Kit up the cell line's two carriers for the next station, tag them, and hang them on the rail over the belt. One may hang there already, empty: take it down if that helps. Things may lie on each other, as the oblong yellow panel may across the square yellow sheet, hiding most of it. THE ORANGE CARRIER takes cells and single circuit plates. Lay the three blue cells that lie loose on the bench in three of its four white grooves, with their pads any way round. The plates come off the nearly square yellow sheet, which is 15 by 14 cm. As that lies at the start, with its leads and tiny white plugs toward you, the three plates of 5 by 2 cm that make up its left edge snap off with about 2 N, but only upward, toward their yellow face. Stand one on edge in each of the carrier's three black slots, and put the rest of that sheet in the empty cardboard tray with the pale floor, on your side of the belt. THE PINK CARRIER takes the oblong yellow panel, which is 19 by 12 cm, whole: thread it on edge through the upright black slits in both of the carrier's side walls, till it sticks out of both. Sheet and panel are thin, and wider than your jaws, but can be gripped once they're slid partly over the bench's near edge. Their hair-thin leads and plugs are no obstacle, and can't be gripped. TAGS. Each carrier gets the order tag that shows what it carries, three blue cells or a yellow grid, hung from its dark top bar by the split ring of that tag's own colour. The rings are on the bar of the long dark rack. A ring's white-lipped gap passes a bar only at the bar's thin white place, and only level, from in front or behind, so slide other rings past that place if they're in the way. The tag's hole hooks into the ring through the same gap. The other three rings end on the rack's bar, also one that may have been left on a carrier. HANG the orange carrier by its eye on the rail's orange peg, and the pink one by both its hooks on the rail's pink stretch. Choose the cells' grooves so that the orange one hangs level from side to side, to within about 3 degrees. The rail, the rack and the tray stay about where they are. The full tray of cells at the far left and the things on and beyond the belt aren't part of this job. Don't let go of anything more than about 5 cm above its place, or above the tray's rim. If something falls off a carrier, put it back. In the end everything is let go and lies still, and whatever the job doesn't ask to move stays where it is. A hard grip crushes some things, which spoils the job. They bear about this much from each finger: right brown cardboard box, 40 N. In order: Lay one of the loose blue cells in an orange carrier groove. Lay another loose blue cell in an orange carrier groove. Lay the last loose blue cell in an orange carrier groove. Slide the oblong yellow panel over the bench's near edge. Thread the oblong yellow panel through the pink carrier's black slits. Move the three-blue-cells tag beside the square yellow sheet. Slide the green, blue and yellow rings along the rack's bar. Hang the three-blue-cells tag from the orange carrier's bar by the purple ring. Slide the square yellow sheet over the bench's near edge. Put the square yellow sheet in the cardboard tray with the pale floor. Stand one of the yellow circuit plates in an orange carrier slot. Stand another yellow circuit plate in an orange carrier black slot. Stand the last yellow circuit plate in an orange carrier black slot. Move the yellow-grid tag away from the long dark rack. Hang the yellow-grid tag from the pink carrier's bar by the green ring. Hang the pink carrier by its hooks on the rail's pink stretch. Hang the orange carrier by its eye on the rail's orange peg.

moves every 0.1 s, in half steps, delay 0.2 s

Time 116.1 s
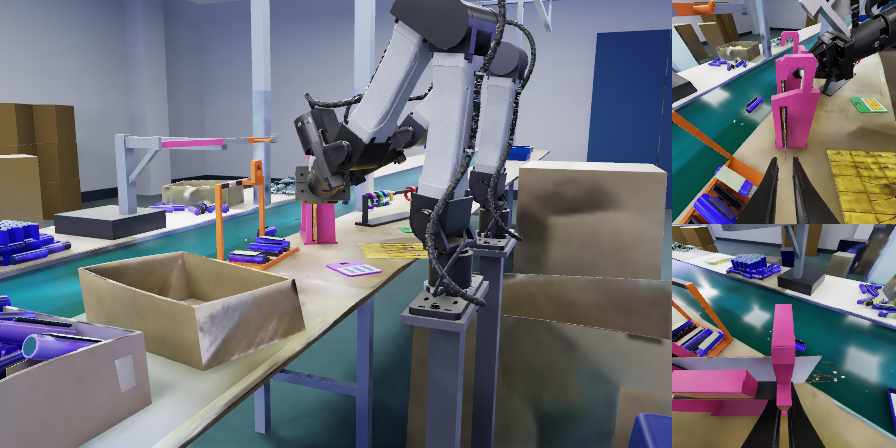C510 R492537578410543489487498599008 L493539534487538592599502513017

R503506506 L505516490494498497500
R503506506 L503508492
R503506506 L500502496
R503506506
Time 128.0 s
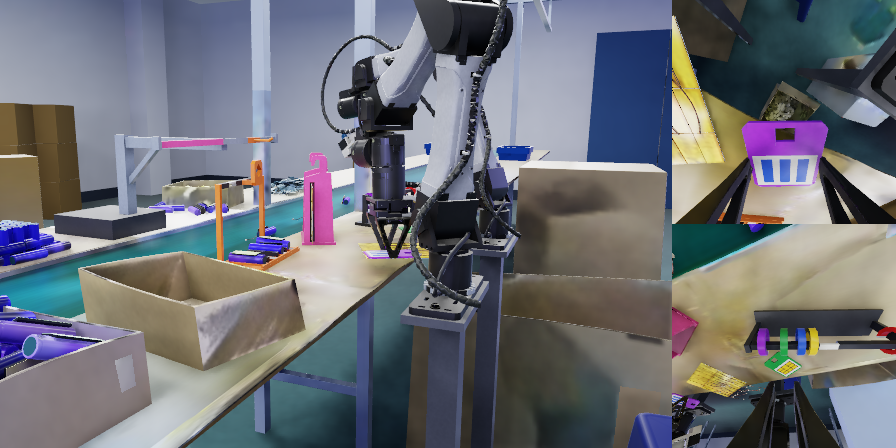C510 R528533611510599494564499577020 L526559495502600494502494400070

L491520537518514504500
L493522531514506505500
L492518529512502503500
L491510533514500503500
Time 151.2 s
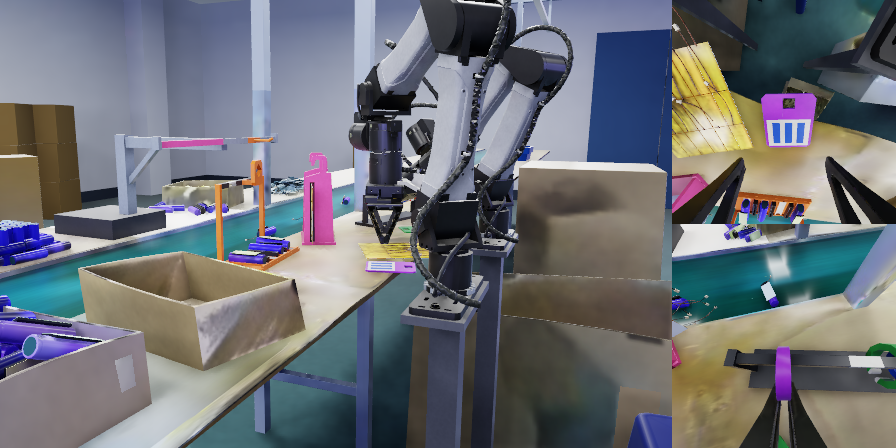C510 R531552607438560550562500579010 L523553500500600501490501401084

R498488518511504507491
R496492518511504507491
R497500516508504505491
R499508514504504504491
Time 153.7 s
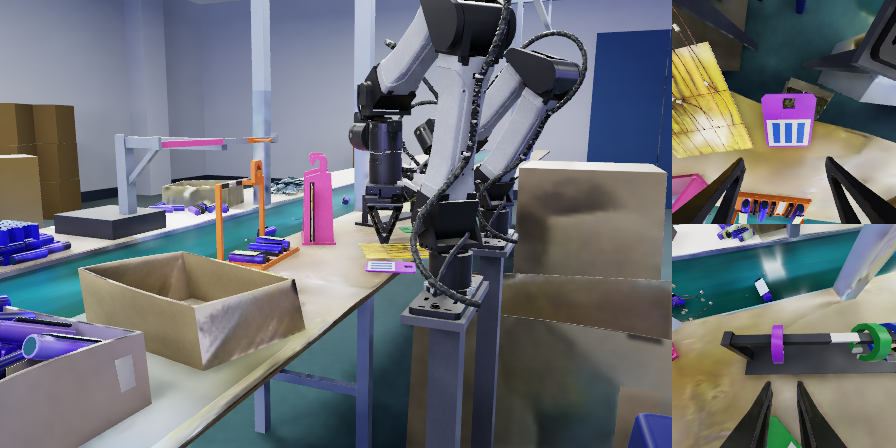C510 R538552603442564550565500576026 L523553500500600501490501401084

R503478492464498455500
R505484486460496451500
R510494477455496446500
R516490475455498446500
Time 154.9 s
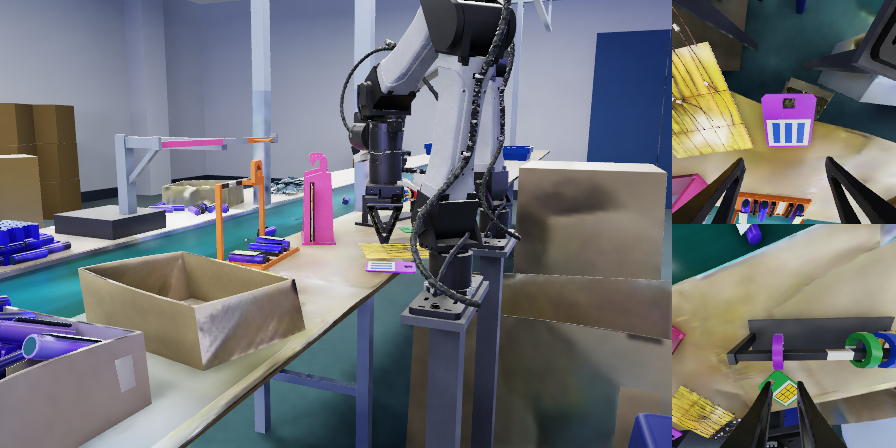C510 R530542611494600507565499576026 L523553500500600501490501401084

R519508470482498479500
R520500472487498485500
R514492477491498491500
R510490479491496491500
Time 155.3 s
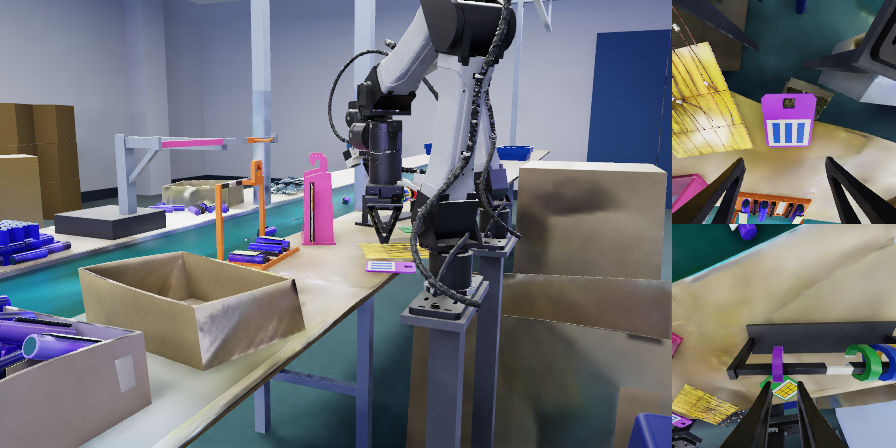C510 R529543611501600501565499576026 L523553500500600501490501401084

R510490481493496493500
R508490481493496493500
R509494483493496493500
R507496487495498494500
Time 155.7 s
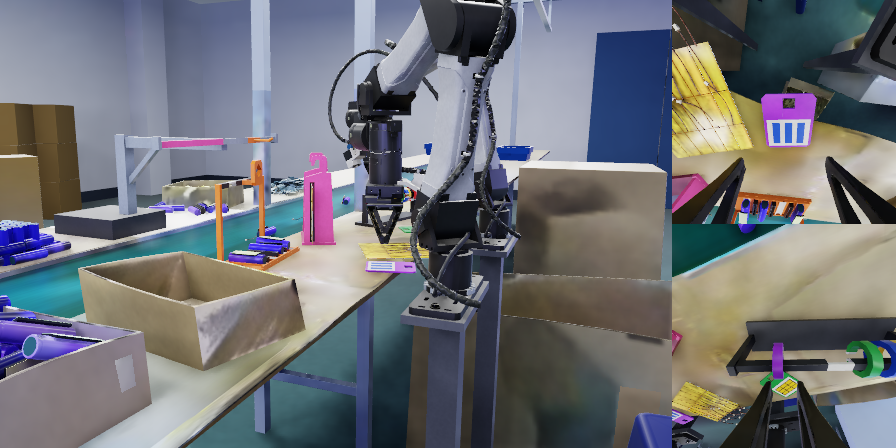C510 R530543610502600500565499576026 L523553500500600501490501401084

R505498494
R504502496
hold
hold
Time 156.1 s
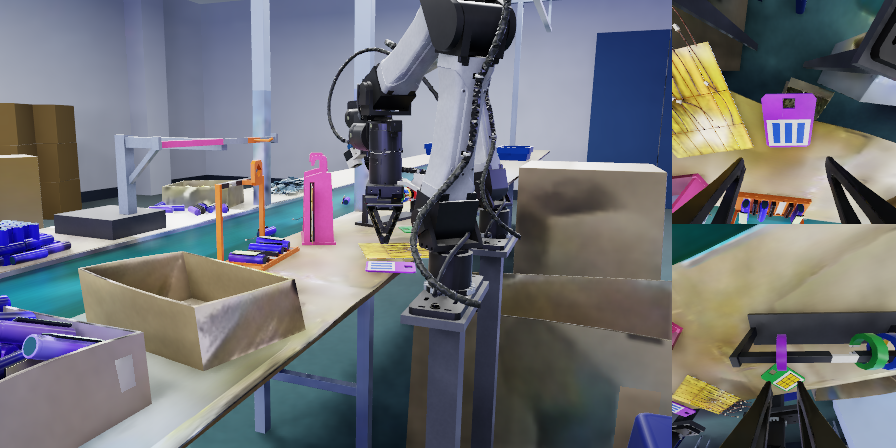C510 R531542609505600498564499577026 L523553500500600501490501401084

hold
R496508502
R494514503504498502500
R496522502
R498528500
R502532498
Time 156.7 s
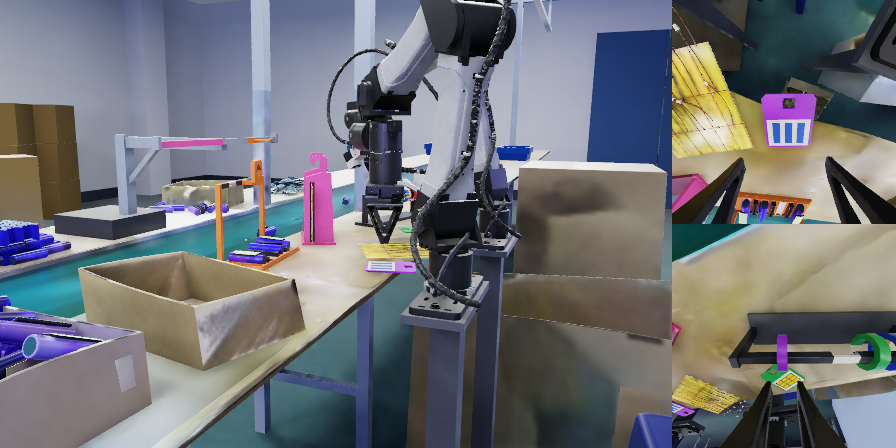C510 R530543609505600499563498577026 L523553500500600501490501401084

R500532500
R504532498500500500500
R506532495
R506524495
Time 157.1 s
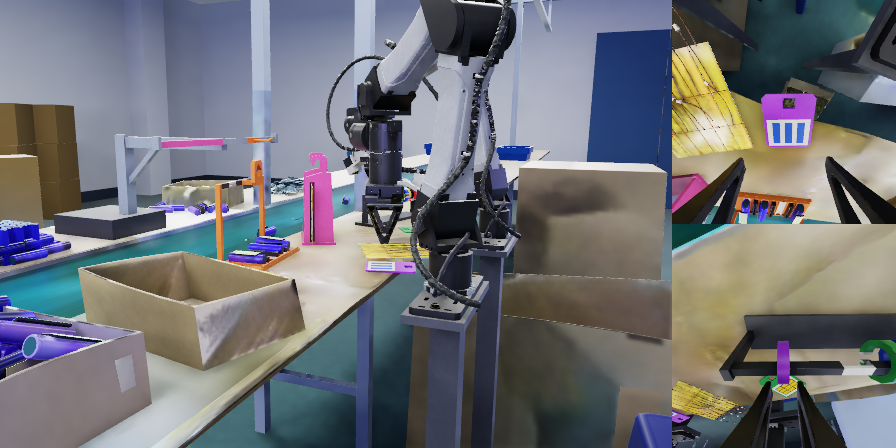C510 R531547608505600499563498577026 L523553500500600501490501401084

R504518498
R500510500
R500508500
R502508498
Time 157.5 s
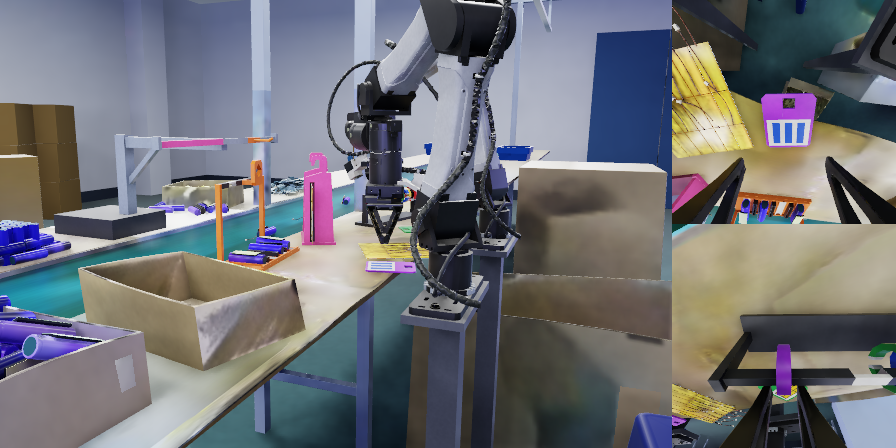C510 R531549608505600498563498577026 L523553500500600501490501401084

R504508498
R502508498
hold
R500500500500500500492
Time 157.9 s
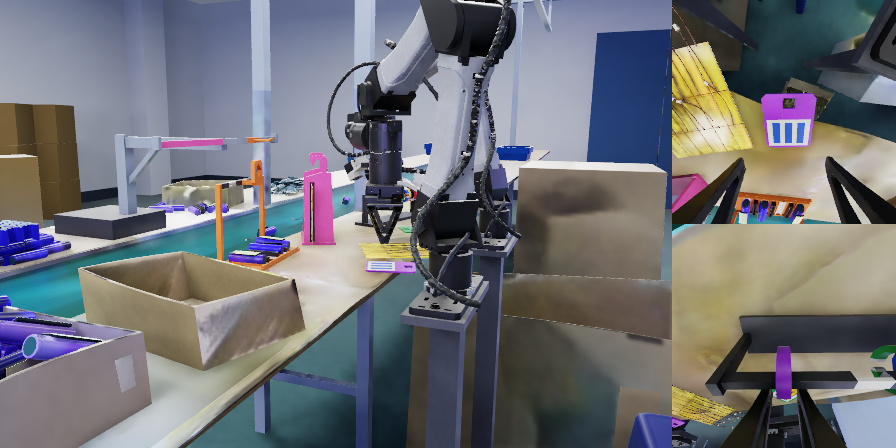C510 R531550607506600498563498577026 L523553500500600501490501401084

R500500500498500500492
R502500500498500500485
R502500500498500500487
R502500500498500500490
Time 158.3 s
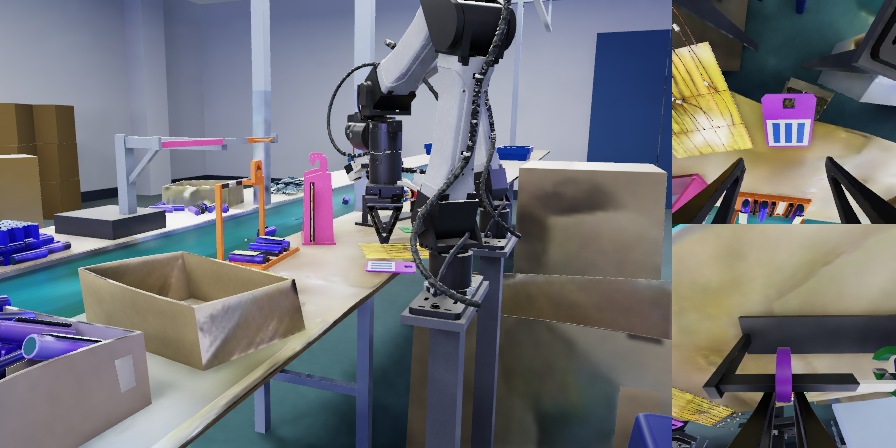C510 R531550608505600498563498577013 L523553500500600501490501401084

R500500500498500500492
R500500498498500500495
R500500500500500498495
hold
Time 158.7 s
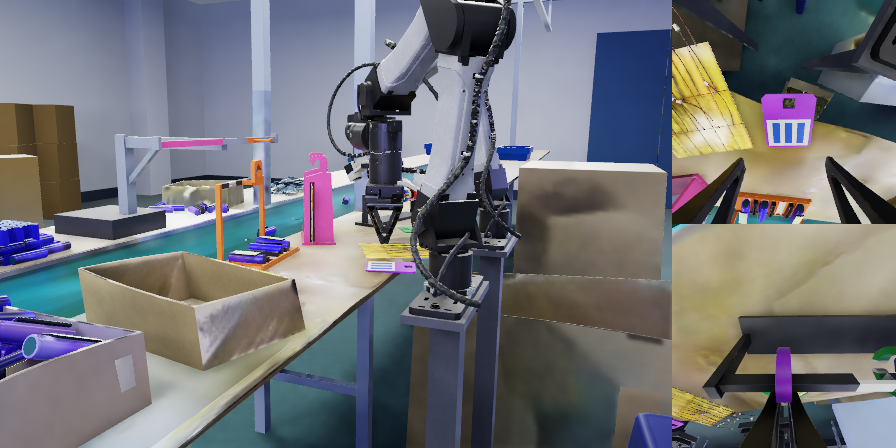C510 R531550608505600498563498577009 L523553500500600501490501401084

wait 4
R489490511505500506491
R476480520511498513491
R476480524518498523491
R476480528525498530491
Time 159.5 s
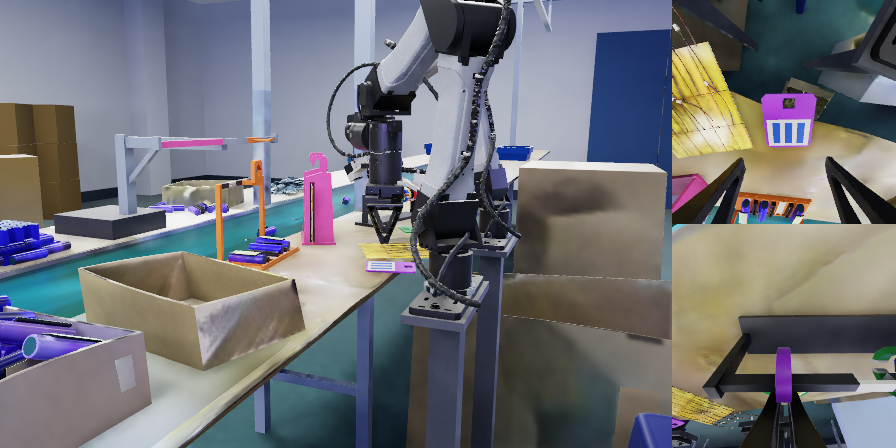C510 R531550608506600498563498577009 L523553500500600501490501401084

R482482528531498537491
R483480530536498543491
R483480532538498545491
R481478532538496545491
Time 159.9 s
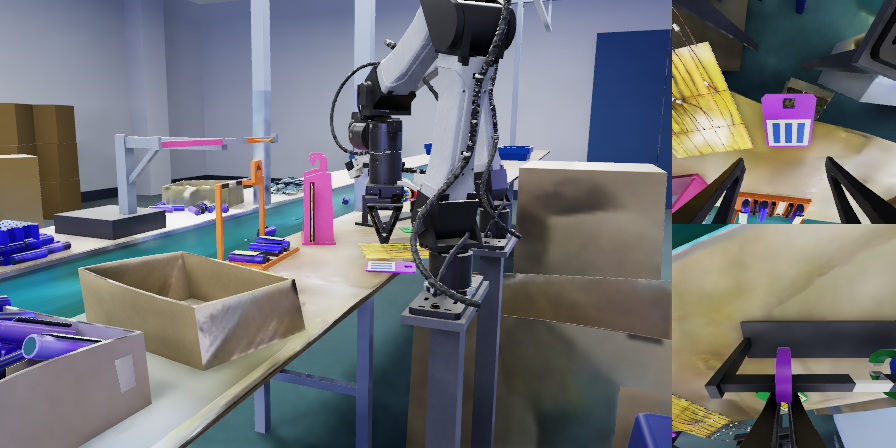C510 R531550609496600507563497578009 L523553500500600501490501401084

R477476534538496547491
R477474534538496547491
R475470536540496549491
R475468536540496549491
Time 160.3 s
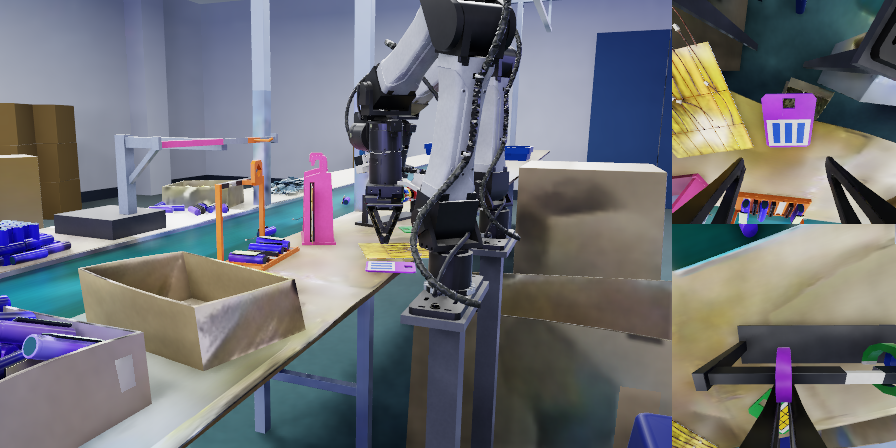C510 R533551609480596519563498577009 L523553500500600501490501401084

R475466536542496548491
R475462536542496548491
R473458536542494548491
R473456538544494548491
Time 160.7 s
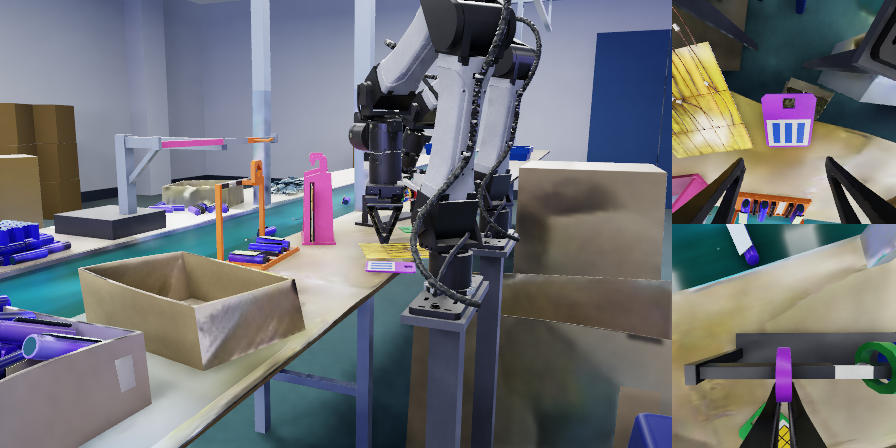C510 R534552611464588532564498577009 L523553500500600501490501401084

R473452538547494550491
R475446536549494550491
R477442536549496550491
R477438536549494550491
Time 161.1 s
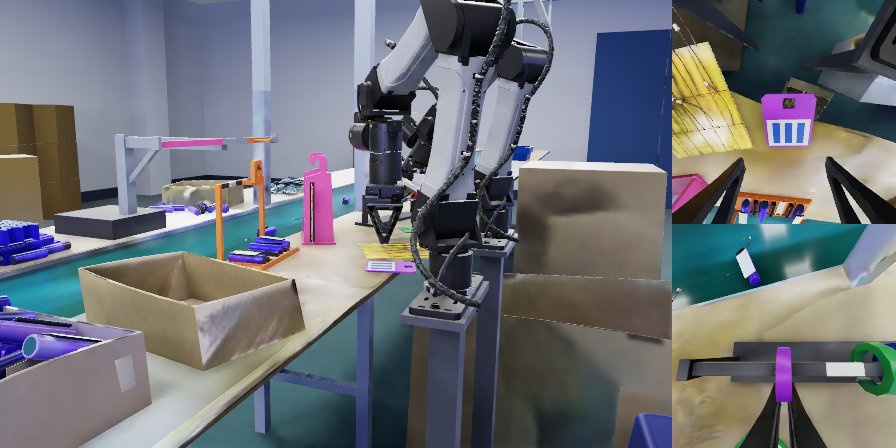C510 R534553612450576542564499577009 L523553500500600501490501401084

R483448532544496544491
R490458525540496539491
R495474516531498529491
R499488508520498520491
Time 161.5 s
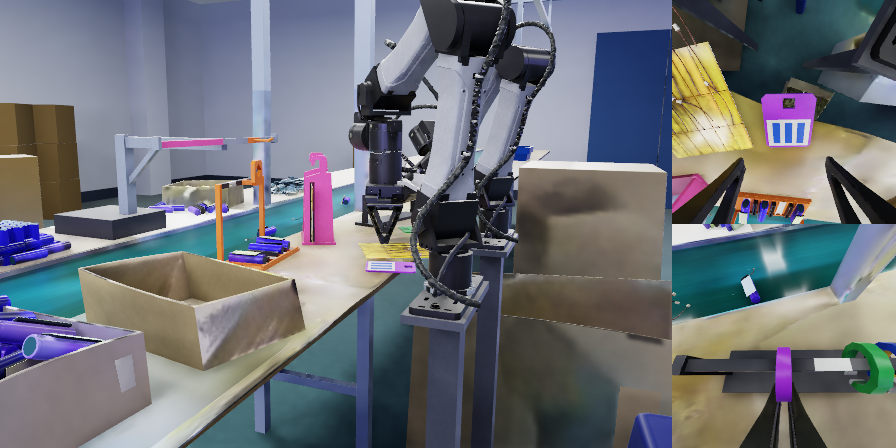C510 R535554614440561551564499577009 L523553500500600501490501401084

R499488506515500515491
R501486506511500511491
R499480508513500509491
R499476508513502509491
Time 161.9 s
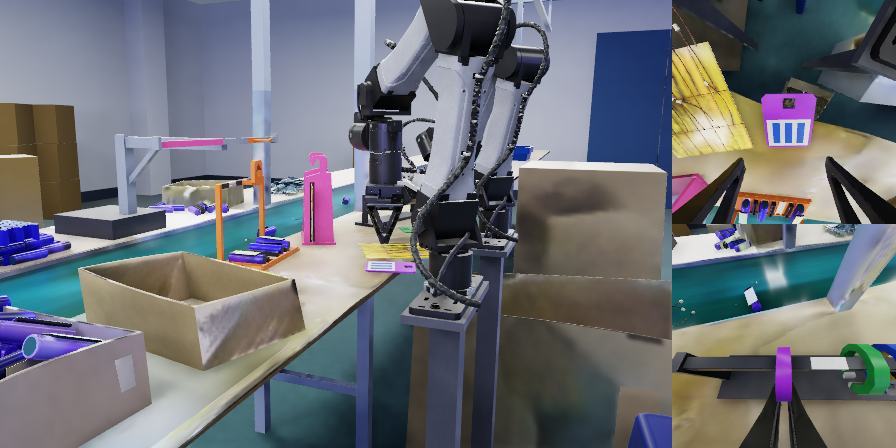C510 R535554615435554554564499577010 L523553500500600501490501401084

R497480508513500509491
R497486508511500507491
R497494506508500505491
R498502502506500505491
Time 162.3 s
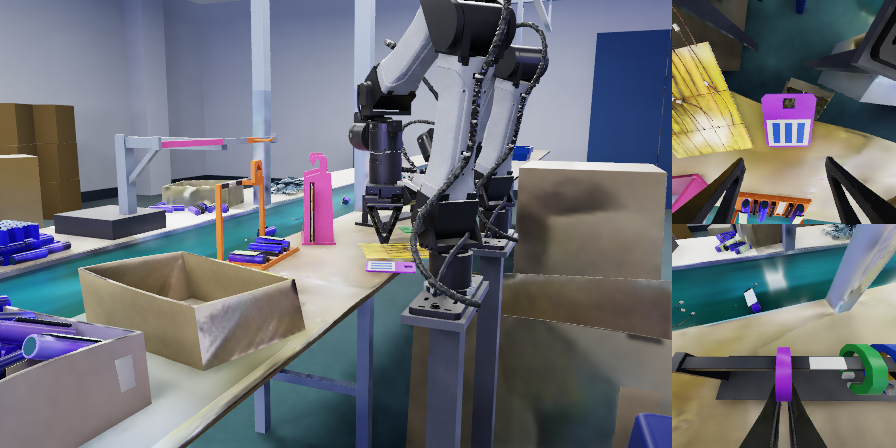C510 R535554615435553554564499577010 L523553500500600501490501401084

R500500502506500503491
R502498498504500504491
R504496496504502504518
R502496496502502504518
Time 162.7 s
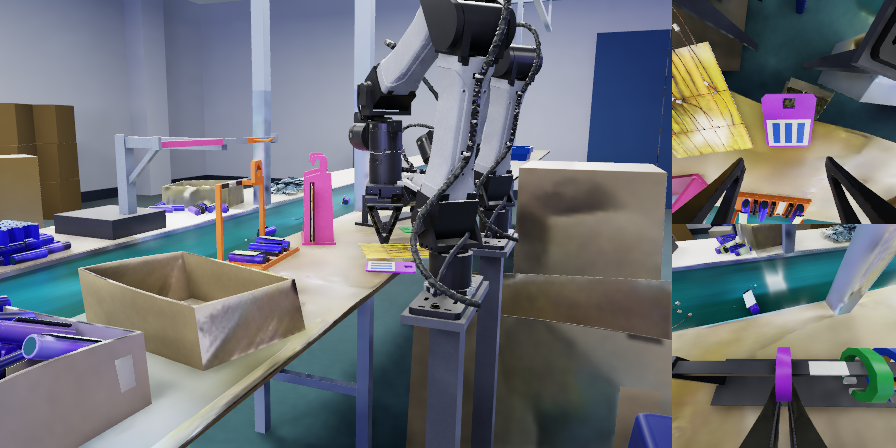C510 R534555616435552555564499577010 L523553500500600501490501401084

R502496498504500504515
R500488502506502503500
R498486504506500505500
R497484506506500505500
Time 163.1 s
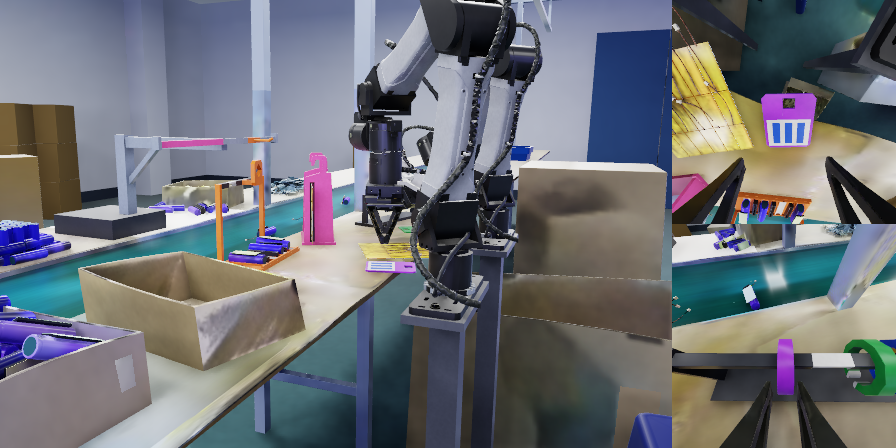C510 R535557614435554554564499577027 L523553500500600501490501401084

R497482508506500505500
R497484506506500503500
R498488502
R498492502
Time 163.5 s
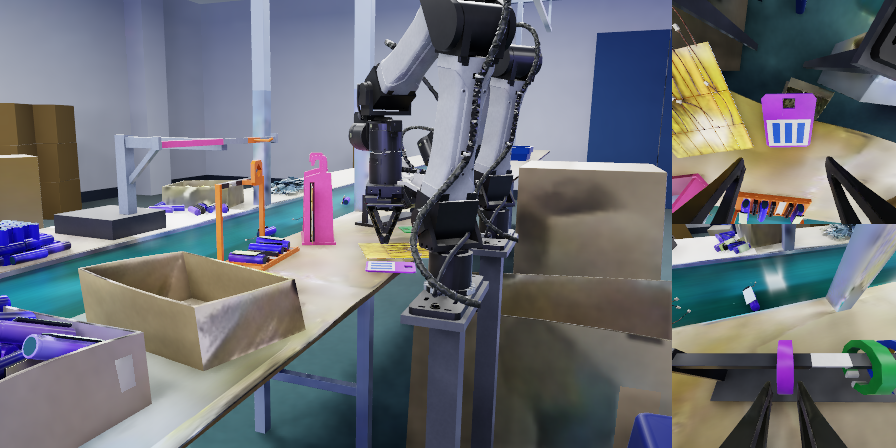C510 R535555615435552556564498577027 L523553500500600501490501401084

hold
hold
hold
hold
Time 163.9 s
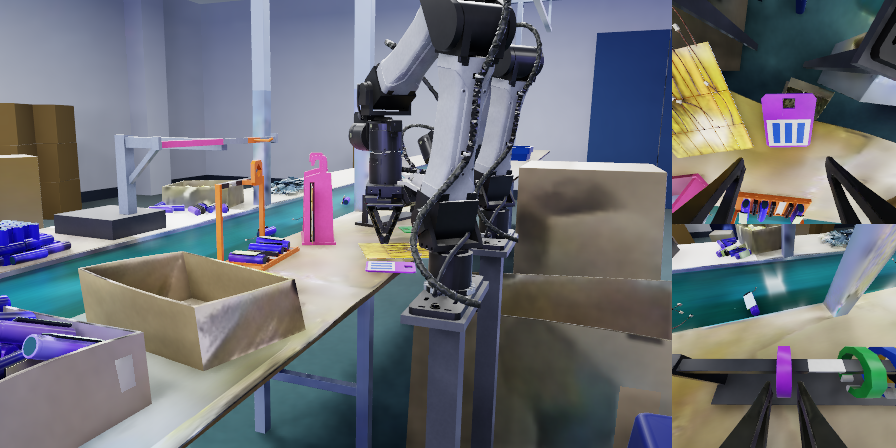C510 R535554615434550556564498577027 L523553500500600501490501401084

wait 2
R511506485494498497500
R519510470488498495500
R530516457483496491500
R534524449481494488500
R543536444474496480500
R551542439469496473500
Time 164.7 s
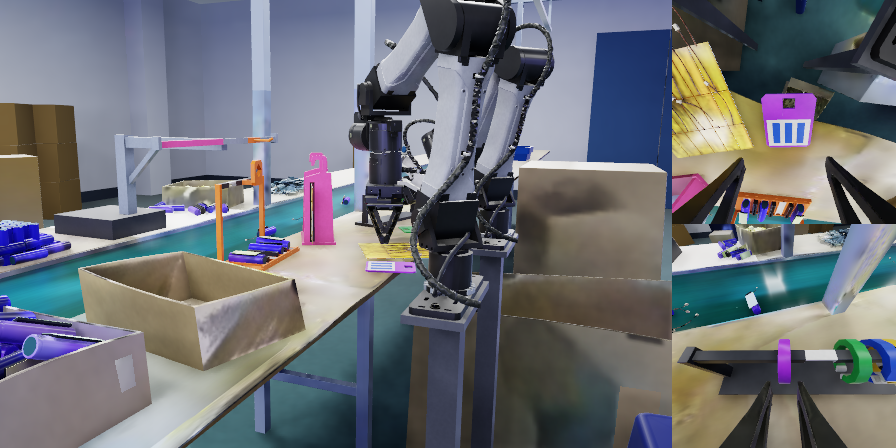C510 R538553613435552555565499576027 L523553500500600501490501401084

R556532449463496463500
R555518461458496455500
R558496477453498448500
R569488480449502440500
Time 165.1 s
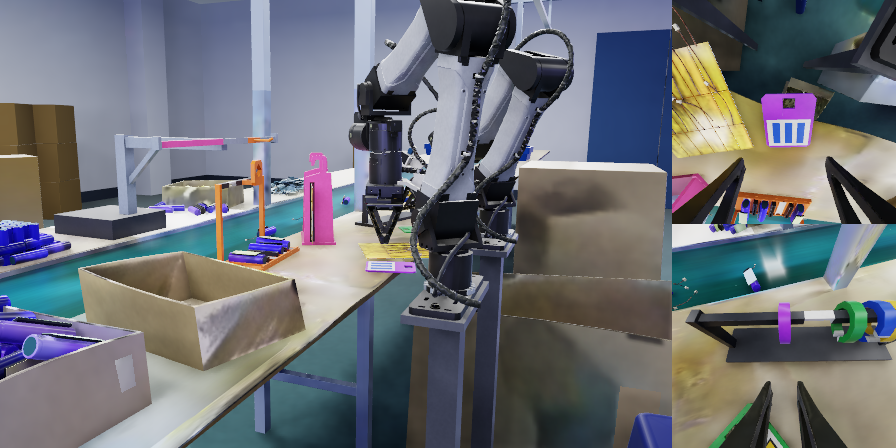C510 R545554608442566548565501576027 L523553500500600501490501401084

R569486482440504431500
R567482480431504426500
R541472490431500426500
R522466496433496428500
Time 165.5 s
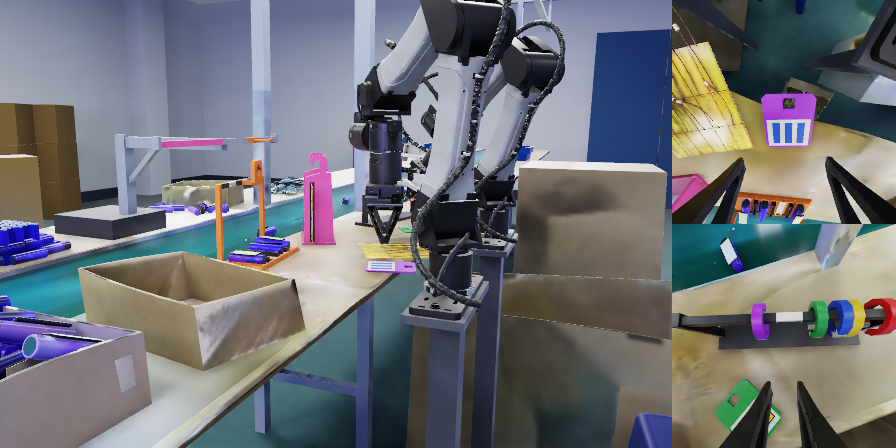C510 R550546613464587534567499574027 L523553500500600501490501401084

R499468506444492435500
R489470515451494444500
R491478513464496457500
R493484511473498468500
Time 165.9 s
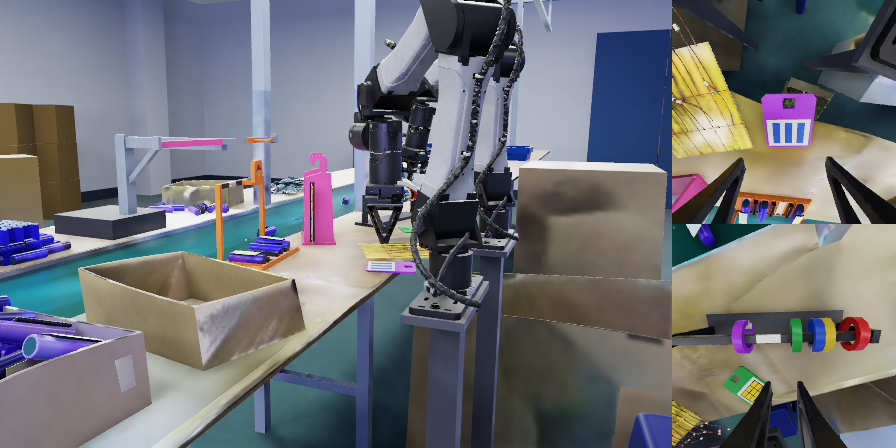C510 R546540622490599511564498577027 L523553500500600501490501401084

R507494487480498476500
R514498477482498481500
R517502470485498485500
R514500477487498489500
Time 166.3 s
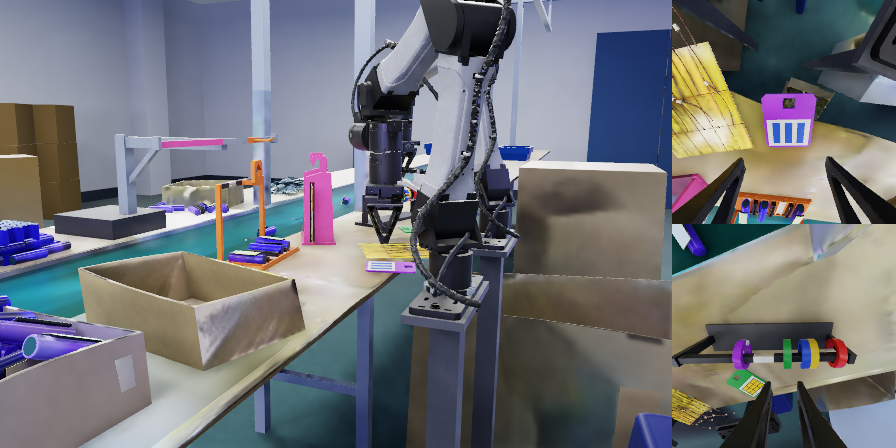C510 R542538627498600505564497577027 L523553500500600501490501401084

R510502481489498491500
R509500483491498493500
R507502485493498493500
R505502490494498495500
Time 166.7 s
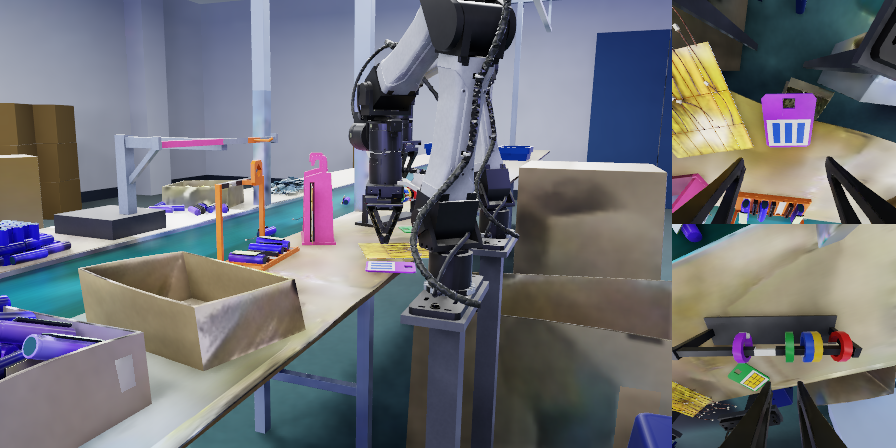C510 R544537626501600502564498577027 L523553500500600501490501401084

R503500494
hold
hold
hold
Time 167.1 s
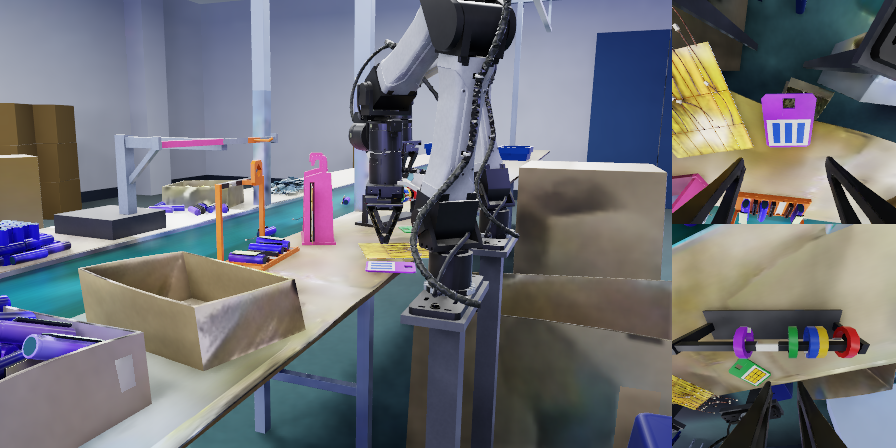C510 R544538624503600499563498578027 L523553500500600501490501401084

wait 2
R470498505520504522500
R442498507538506541500
R444500475540504547500
R448490452540500549500
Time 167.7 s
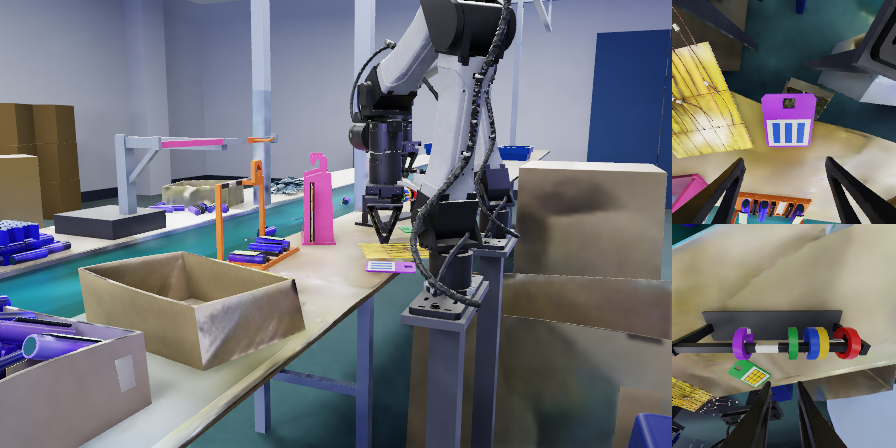C510 R543540623500600503564497577027 L523553500500600501490501401084

R462500457529500538500
R473516468516500527500
R476514496510502517500
R482510504505502512500
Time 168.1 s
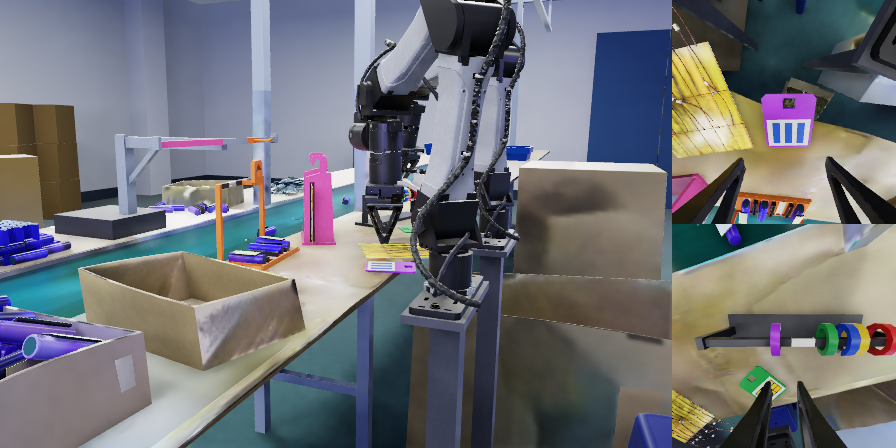C510 R540541613484597517563497578027 L523553500500600501490501401084

R483498508507502511500
R486498505505500510500
R488500501503500508500
R490500499503500508500
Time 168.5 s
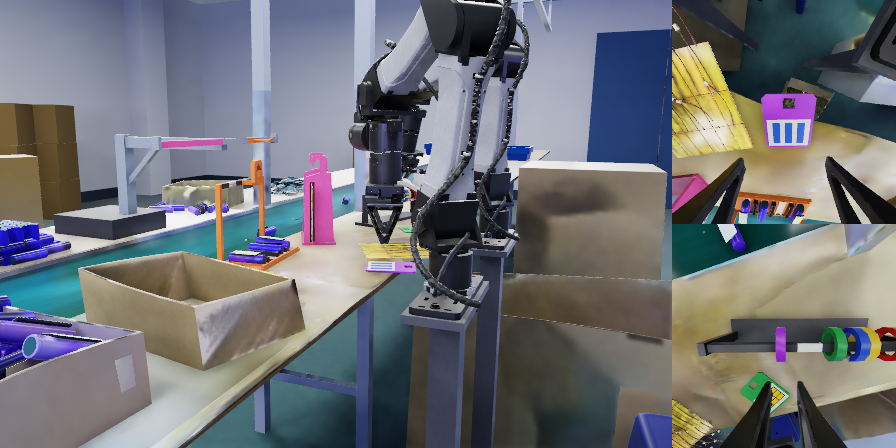C510 R539542613483597518563497577027 L523553500500600501490501401084

R492500499503500506500
R494496501
R496494502
R498496500
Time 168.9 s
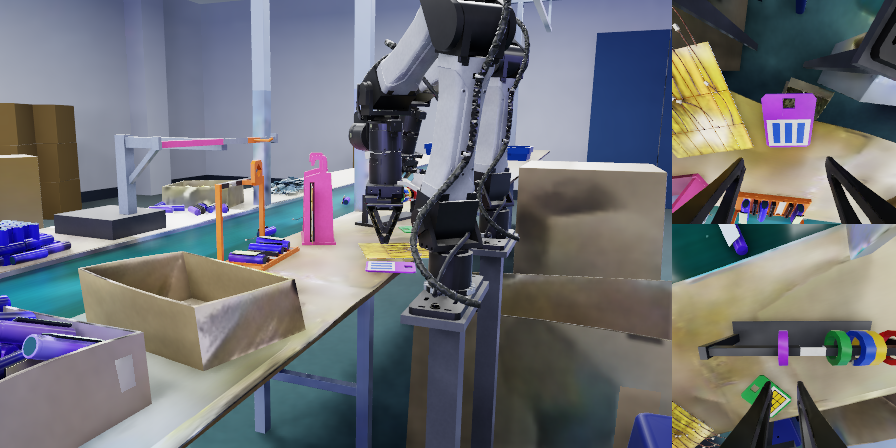C510 R538543613480596519563498577027 L523553500500600501490501401084

hold
hold
hold
hold
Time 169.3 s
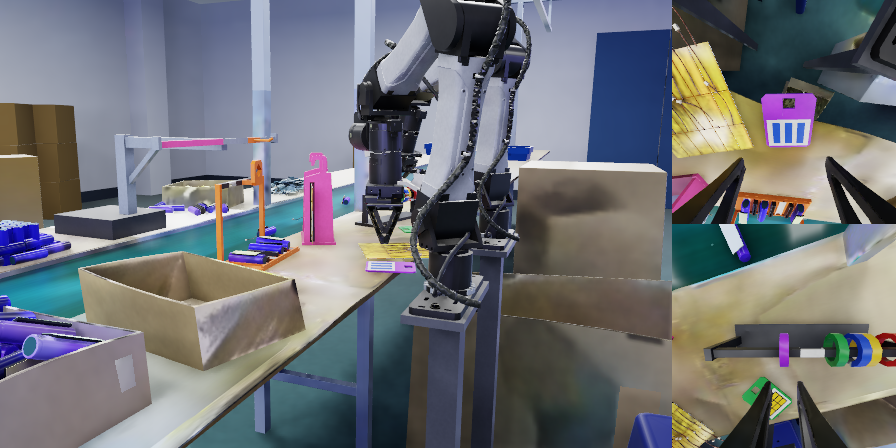C510 R537542613479596520563498577027 L523553500500600501490501401084

R497504506502500504500
R489508513505502508500
R487516515505502508500
R487518515503502508500
R489522513
R491528513
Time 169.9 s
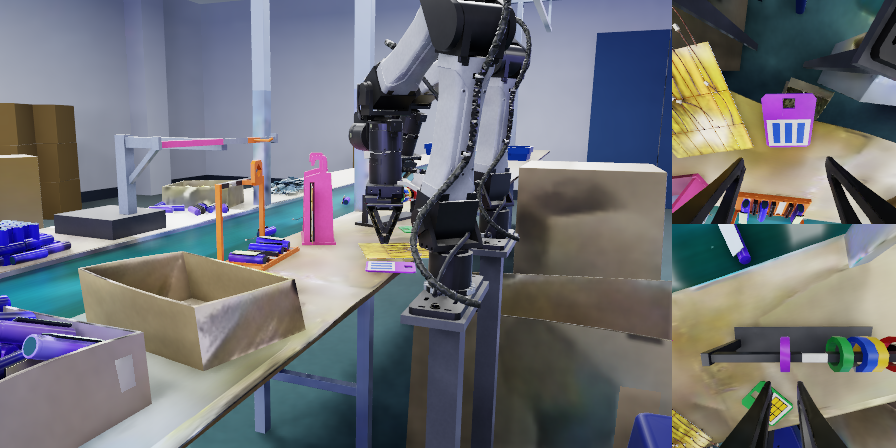C510 R536544614477595521564498577027 L523553500500600501490501401084

R495534508498500498500
R499538506496500496500
R500530504
R500520504
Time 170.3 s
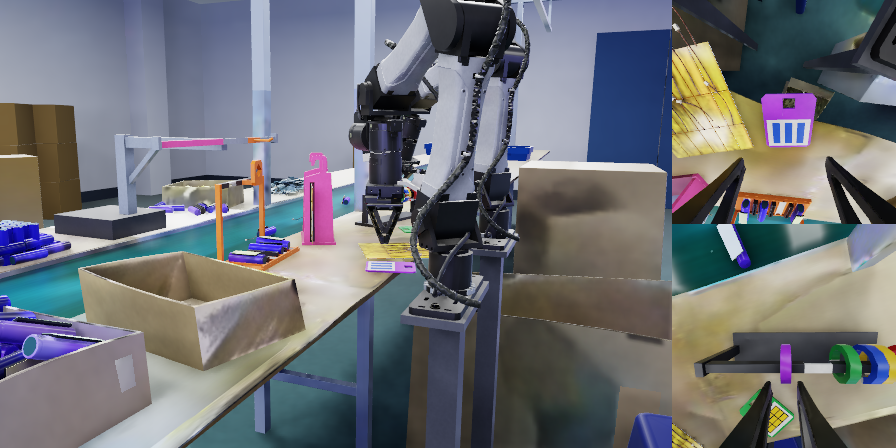C510 R535547615476595521564499577027 L523553500500600501490501401084

R500512504
R500512504
R500512502
R500512502
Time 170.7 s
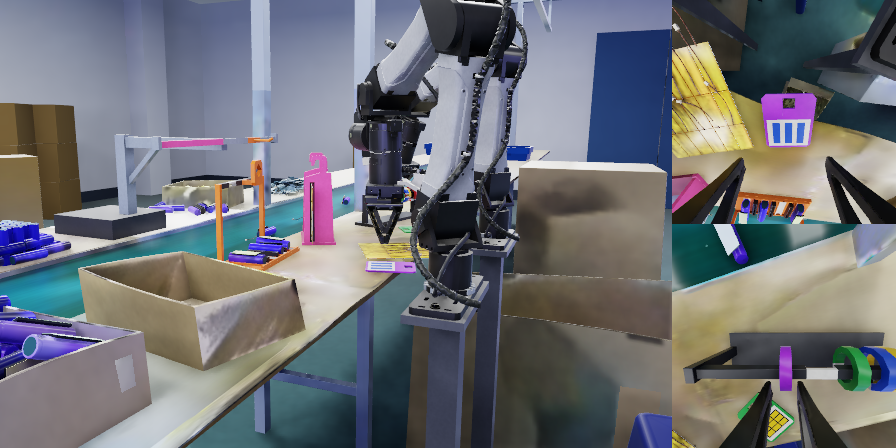C510 R535548615476595521564499577027 L523553500500600501490501401084

R502510502
R502506502
R500502502500500498492
R500500502500500500492
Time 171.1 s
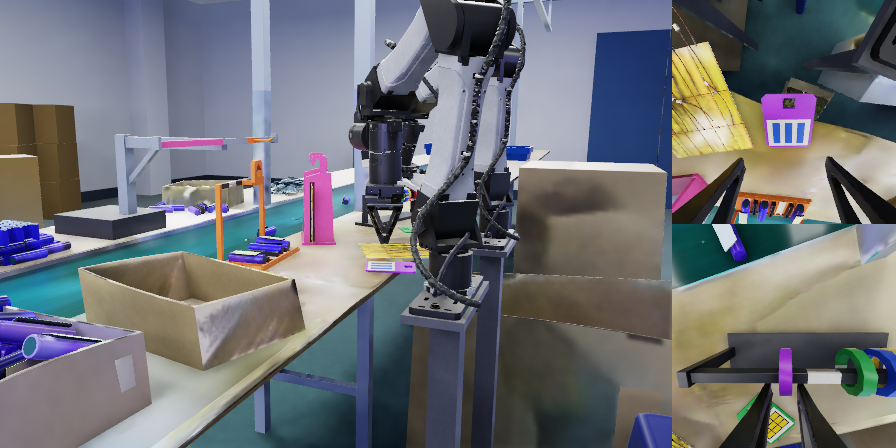C510 R535550615477595520564499577027 L523553500500600501490501401084

R500500502500502500485
R500498502500500500487
R500498502500500500490
R500498502500500500492
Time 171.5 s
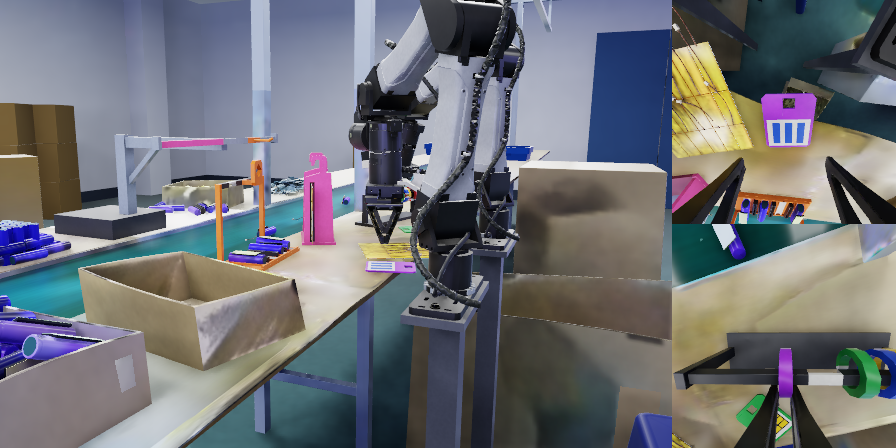C510 R535550615477595520564500577010 L523553500500600501490501401084

R500498502500500500495
R498498500500500500495
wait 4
R487482515509500509491
R474466526518498519491
R474466528527498530491
R472466527534496539491
R480470520538498543491
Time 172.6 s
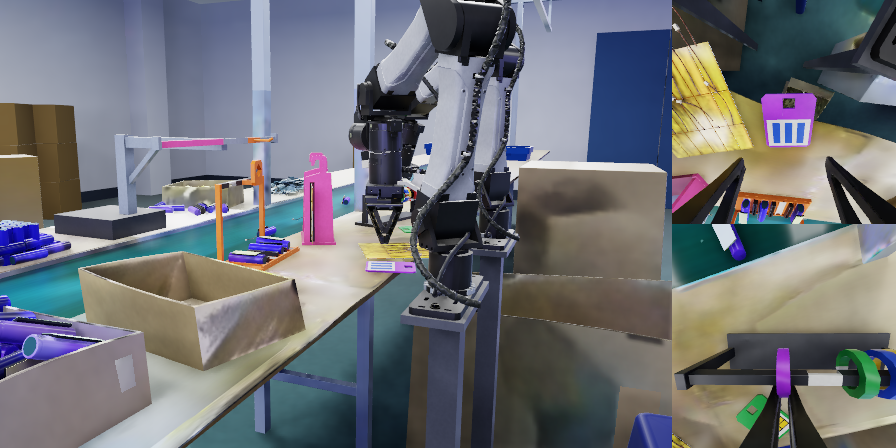C510 R534549616474594522563500577010 L523553500500600501490501401084

R478466524542496546491
R480468522542496546491
R482468522542496545491
R489480511536494539491
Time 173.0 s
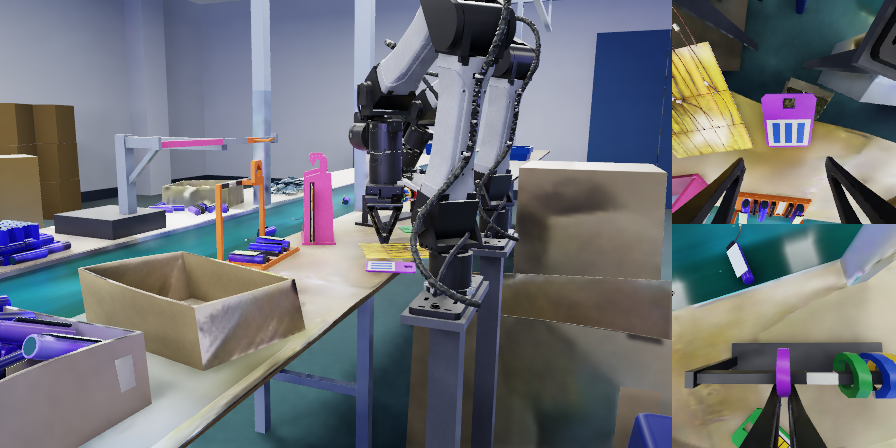C510 R534549615459584534564500577009 L523553500500600501490501401084

R496490500529494534491
R504494502522494524491
R508494505518492519491
R512486519515494513491
